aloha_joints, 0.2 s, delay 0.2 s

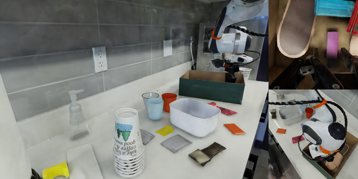R joints -13 44 -35 -101 33 132 80, 468 -455 37, -1 3 -100, 57 -82 -3, 42. Camera 84 534 373, 75 -58 -32, -62 -79 -4
[-0.230, 0.762, -0.613, -1.755, 0.578, 2.303, 1.404, 0.49]

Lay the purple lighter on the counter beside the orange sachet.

[-0.252, 0.804, -0.588, -1.743, 0.599, 2.355, 1.368, 0.49]
